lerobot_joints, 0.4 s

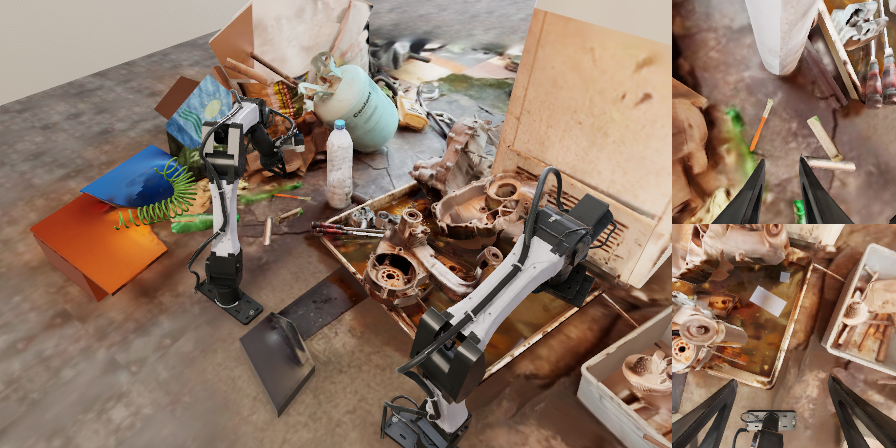R joints -13 77 98 -84 -6 -12, 273 -355 307, 48 1 -88, 2 -100 0, 92. L joints 32 115 104 -74 26 72, 384 464 144, 30 -32 -90, -66 -75 4, 33. Camera -419 -396 969, 58 47 -67, 63 -78 0
{"right_j1.pos": -13.4, "right_j2.pos": 76.6, "right_j3.pos": 98.1, "right_j4.pos": -83.9, "right_j5.pos": -6.3, "right_j6.pos": -12.4, "right_grip.pos": 100, "left_j1.pos": 31.6, "left_j2.pos": 115.2, "left_j3.pos": 104.2, "left_j4.pos": -73.8, "left_j5.pos": 26.0, "left_j6.pos": 71.8, "left_grip.pos": 35}

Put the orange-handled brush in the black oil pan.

{"right_j1.pos": -13.4, "right_j2.pos": 76.6, "right_j3.pos": 98.1, "right_j4.pos": -83.9, "right_j5.pos": -6.3, "right_j6.pos": -12.4, "right_grip.pos": 100, "left_j1.pos": 33.1, "left_j2.pos": 131.4, "left_j3.pos": 120.8, "left_j4.pos": -80.1, "left_j5.pos": 28.7, "left_j6.pos": 89.8, "left_grip.pos": 35}
